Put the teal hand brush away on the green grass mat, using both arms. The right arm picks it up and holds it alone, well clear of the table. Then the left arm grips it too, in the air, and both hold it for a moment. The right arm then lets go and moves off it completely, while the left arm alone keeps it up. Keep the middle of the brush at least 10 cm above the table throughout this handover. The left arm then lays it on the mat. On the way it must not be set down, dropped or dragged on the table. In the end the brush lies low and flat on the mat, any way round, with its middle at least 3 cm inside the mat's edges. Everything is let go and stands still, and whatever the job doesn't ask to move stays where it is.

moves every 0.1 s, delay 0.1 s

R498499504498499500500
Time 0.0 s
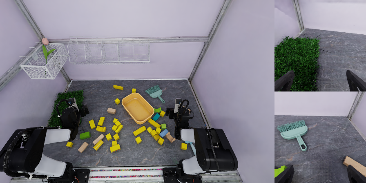C550 R563681358509534594599491494092 L393677361477529593597501523092

R496498508495497499500
R492494516490495498460
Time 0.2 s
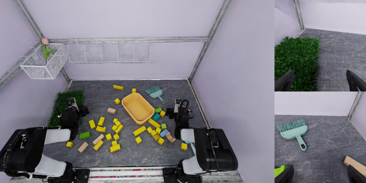C550 R563682357509536593599491494092 L393677361477529593597501523092

R489487524487492497460
R483484530481488496468
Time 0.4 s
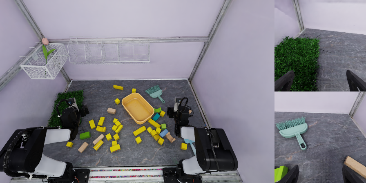C550 R563680362507541591599490497053 L393677361477529593597501523092

R477488531474485495489
R472498530467483494494
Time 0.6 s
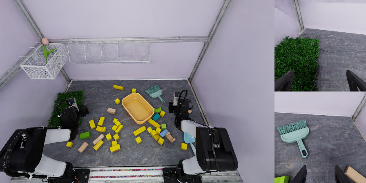C550 R561673369503546589599487503043 L393677361477529593597501523092

R470513526461482494500
R470530518456481493500
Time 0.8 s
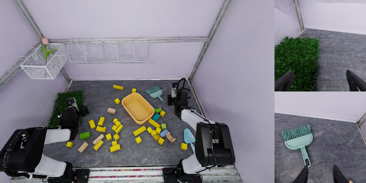C550 R557669379498556583598485512042 L393677361477529593597501523092

R471537512455481493500
R474540505456481493500
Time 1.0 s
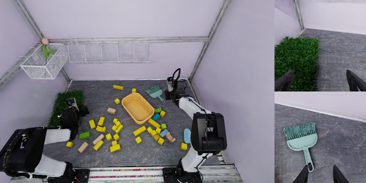C550 R553671386494571571596485523042 L393677361477529593597501523092

R477541500457481493500
R482539491461483494500
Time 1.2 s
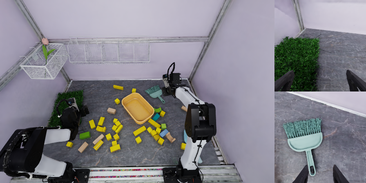C550 R550677393492584553592487536042 L393677361477529593597501523092

R486537484464484495500
R490532476469487496500
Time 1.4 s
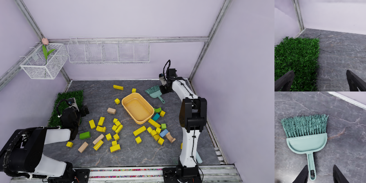C550 R548681395491590543590489541042 L393677361477529593597501523092

R492525476474489497500
R493518476480492498500
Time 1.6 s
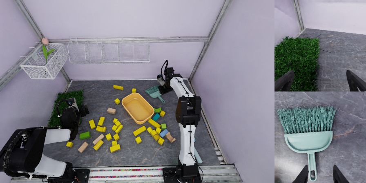C550 R548685394491595531588493548042 L393677361477529593597501523092

R494513479485494499500
R495508482489495500500
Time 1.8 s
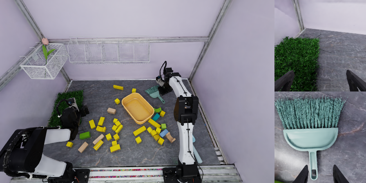C550 R548686393491596526587494549042 L393677361477529593597501523092

R495505486492496500500
R495503490494497501500
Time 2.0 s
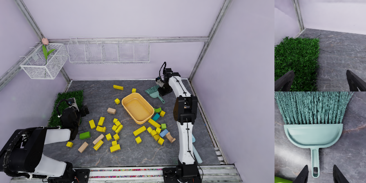C550 R548687392491597523586495551042 L393677361477529593597501523092

R495503492495498501500
R495503493496498501500
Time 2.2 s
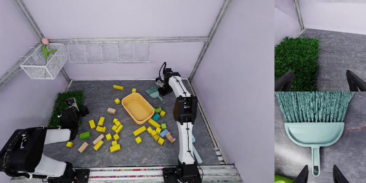C550 R548686391492597522586496551042 L393677361477529593597501523092

R495503493496498501500
R495503494496498501500
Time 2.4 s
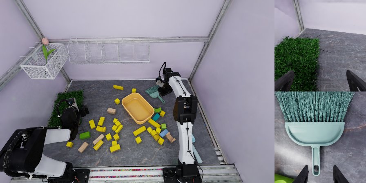C550 R547687391491597521586496551042 L393677361477529593597501523092

R496502496
R497501498
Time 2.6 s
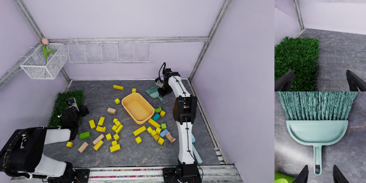C550 R547687390491598519585498553042 L393677361477529593597501523092

hold
hold
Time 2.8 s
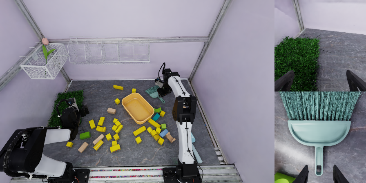C550 R546687390490598519585498553042 L393677361477529593597501523092

hold
hold
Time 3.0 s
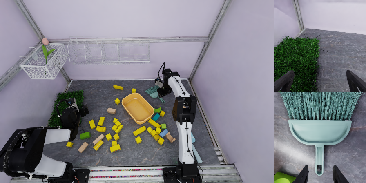C550 R546687390490598519585498553042 L393677361477529593597501523092

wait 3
R500507501
R499513501501501500500
R498518500
R498520500
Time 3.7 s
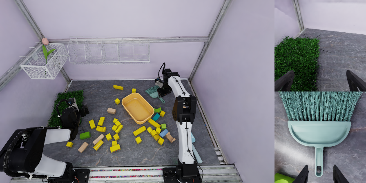C550 R546690390490598518585499553042 L393677361477529593597501523092

R498512503
R498506504
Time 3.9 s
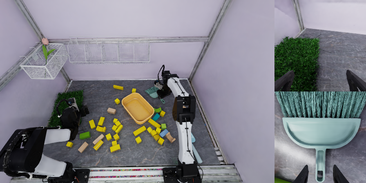C550 R546692390490598518585499553042 L393677361477529593597501523092

R499508502
R500511499
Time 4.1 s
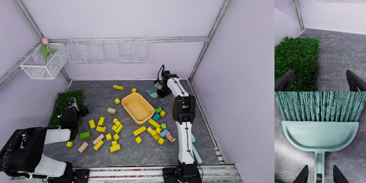C550 R546693390490598519585498553042 L393677361477529593597501523092

R500511499
R500511499
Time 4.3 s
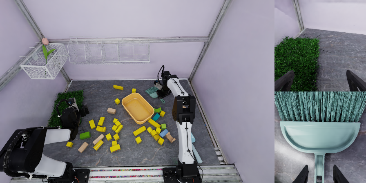C550 R546694390490598519585498553042 L393677361477529593597501523092

R500510499
R500508499500501500460
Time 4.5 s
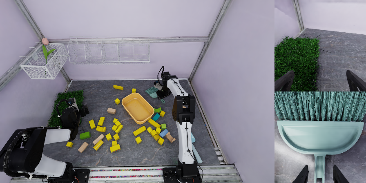C550 R546695391490598519585498553042 L393677361477529593597501523092

R500507498500501500460
R500504499500501500478
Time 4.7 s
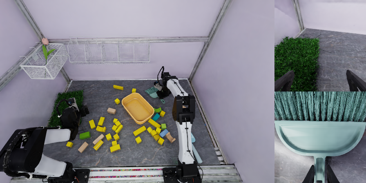C550 R546696390490598519585498553019 L393677361477529593597501523092

R500504499500501500482
R500503498500501500482
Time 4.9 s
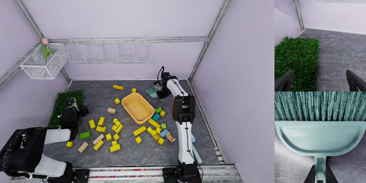C550 R546696390490598519585498553019 L393677361477529593597501523092

R500503498500501500482
R500503498
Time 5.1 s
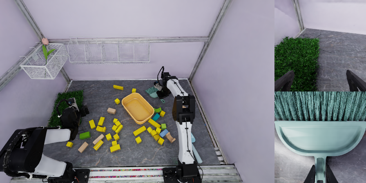C550 R546696391490597520585498553019 L393677361477529593597501523092

R501502497
R501502497
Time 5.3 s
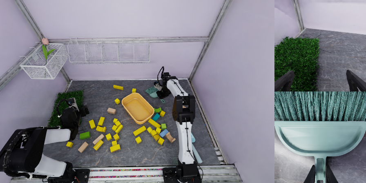C550 R546696391490597520585498553019 L393677361477529593597501523092

R501502497
R501502497
R501502497
R501502497
R501502497
R500493499501501499490 L506498500500503497500
R500484500503501500490 L512495500499505494500
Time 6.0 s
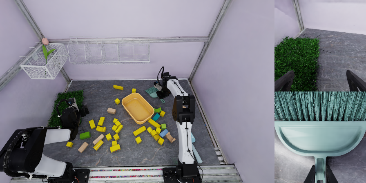C550 R546696391490597520585498553019 L393678361478530593597501523092

R495467497504503507490 L523490500499510488500
R489450495504504514490 L532481501500514482500
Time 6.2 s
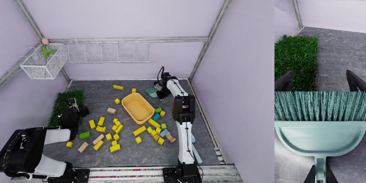C550 R545696390488597520585500552019 L395678360483533593598496519092

R474431488504506526490 L544474501500519476500
R461415484505508535490 L553473501498522472500
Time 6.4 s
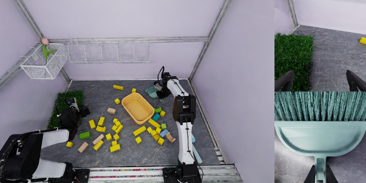C550 R542692389482596519586506551019 L399675360491533594598489513092

R448413479505510541490 L559476498495525470500
R440420475503510545490 L562480496493526469500
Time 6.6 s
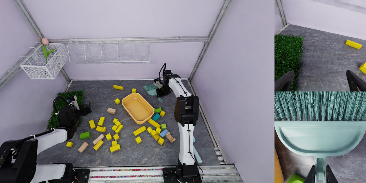C550 R535679384462590523586524545019 L409670361510534594596472500092

R433434475501509547490 L562483493492526468500
R428442478501508548490 L563482491491527468500
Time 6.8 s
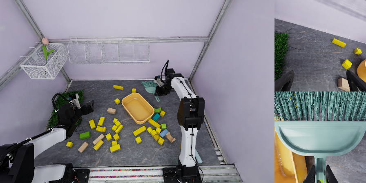C550 R530674380450583524583538540019 L415669361522535591592462492092

R426446481502507547490 L562480489492527468500
R427443485503506547490 L562477490492527468500
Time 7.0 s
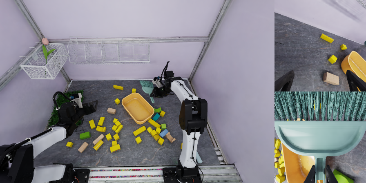C550 R516672373432570523573561532019 L426667359542533584581444482092

R435440492505505545490 L562478489492527468460
R443438497507504543490 L561481489491527468460
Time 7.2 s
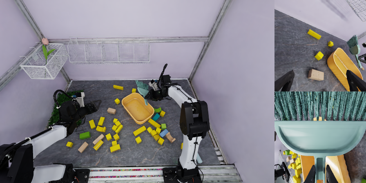C550 R507670369421556524561575526019 L435666357557531576569432476064

R451439499508503539490 L559479489492527468476
R456440498508502536490 L557474489493527468500
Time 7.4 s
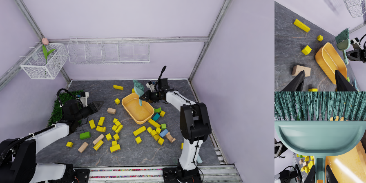C550 R502669367415546526552582523019 L442667356567528569558423475052

R460438496509500534490 L556467489494527469500
R463436494509500532490 L555463489495528469500
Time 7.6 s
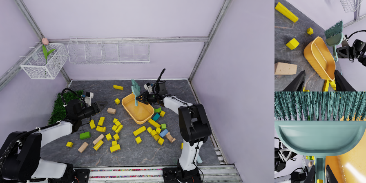C550 R494667365409532526537591519019 L452665354580519556539412474051

R468436494510500530490 L550462489496526472500
R473439494510500528490 L545464488496524474500
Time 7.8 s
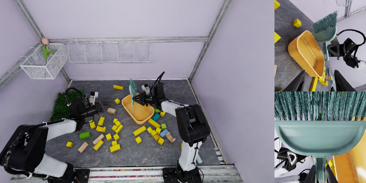C550 R488662363406521527526595518019 L460663353588510546523406475051

R480446495511500524490 L536467488498521479500
R485456496509500520490 L529469490499518482500
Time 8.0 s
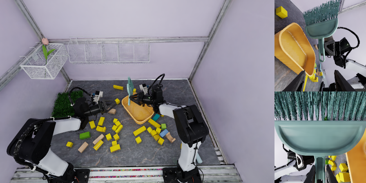C550 R485658362404512527518596520019 L465661352592504539514404476051

R491467498508501515490 L519473493501513487500
R494473500507502512490 L513478494502509490500
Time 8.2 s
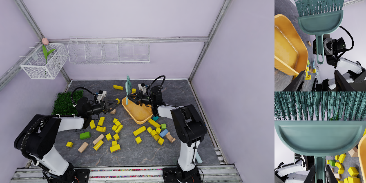C550 R483655361403504525510597520019 L469658351595497531504403477051

R498477502507502508490 L508483495503506494500
R500480503508502506490 L505487497503504496500
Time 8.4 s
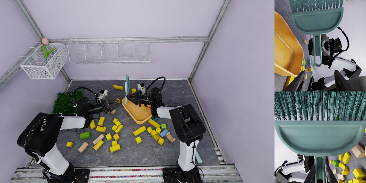C550 R482654360403502525507598520019 L470656350595495530502403477051

R501483504508503504490 L503490499503502498500
R501486504507503503490 L503492500503502498500
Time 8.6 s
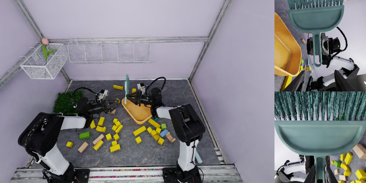C550 R482653360403500525506598521019 L470656350596494529500403477051

R501487504507503503490 L503493501502501499500
R501488504506503503490 L503493501503501499500
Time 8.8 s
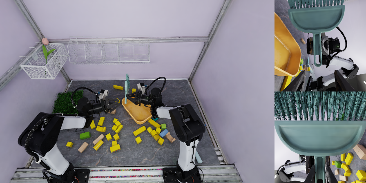C550 R482652361403499525505597523019 L470655350596493528500403477051

R501489504506502502490 L502494501
R501493503504502501490 L501497500
